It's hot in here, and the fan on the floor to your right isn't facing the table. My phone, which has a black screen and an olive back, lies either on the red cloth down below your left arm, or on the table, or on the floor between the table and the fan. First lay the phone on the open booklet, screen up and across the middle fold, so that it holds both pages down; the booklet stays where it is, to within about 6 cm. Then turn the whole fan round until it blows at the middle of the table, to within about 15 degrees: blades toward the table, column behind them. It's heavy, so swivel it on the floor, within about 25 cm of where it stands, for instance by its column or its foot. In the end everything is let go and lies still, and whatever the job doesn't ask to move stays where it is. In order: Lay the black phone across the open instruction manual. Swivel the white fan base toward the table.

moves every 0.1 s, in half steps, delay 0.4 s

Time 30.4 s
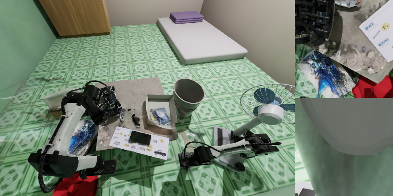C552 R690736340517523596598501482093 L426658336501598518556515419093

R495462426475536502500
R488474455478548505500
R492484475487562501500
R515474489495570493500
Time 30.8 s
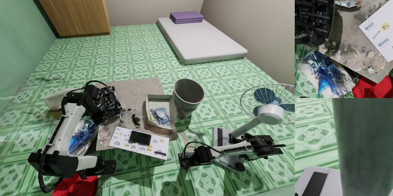C552 R686738333516532594598504482093 L426658336501598518556514419093

R537456500500576485500
R555438501505582476500
R565426501508586473500
R567420500512588471500
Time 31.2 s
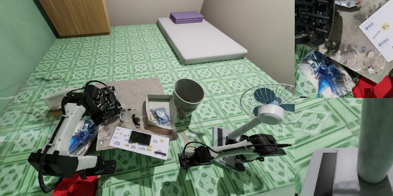C552 R674739327527548584593509465093 L426658336501598518556514419093

R565420501516590470500
R564422502518592471500
R559426502521594472500
R556432499522596474500
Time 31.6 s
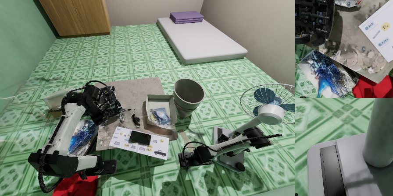C552 R668742331547556568580505441093 L426658336501598518556514419093

R553438493522598476500
R553440493525598477500
R559440495528598473500
R557444496527598471500
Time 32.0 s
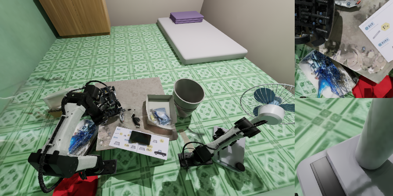C552 R668740337568557547560495420093 L426658336501598518556514419093

R553448493527596465500
R547454489524592460500
R542464481523584456500
R533482469517576458500
